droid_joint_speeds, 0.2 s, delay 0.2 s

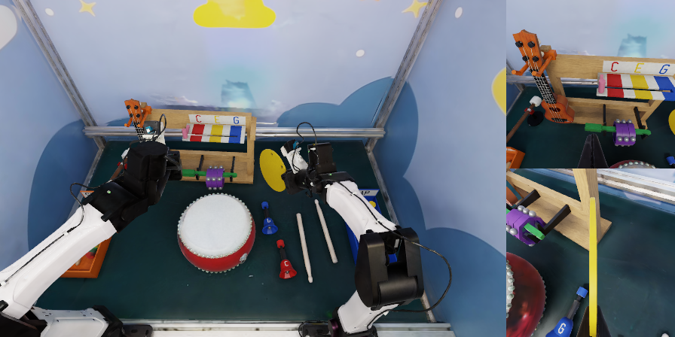R joints 10 92 68 -22 -22 -11, 425 -169 181, 58 48 -66, 54 -83 -13, 4. L joints -33 75 74 -23 -34 -14, 378 158 345, 94 4 -34, 4 -100 -1, 0. Camera -130 -60 893, 64 -1 -77, 0 -100 1

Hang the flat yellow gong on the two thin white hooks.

[0.13, 0.26, 0.63, -0.53, 0.55, 0.60, 1.00, 0.00, 0.00, 0.00, 0.00, 0.00, 0.00, 1.00]
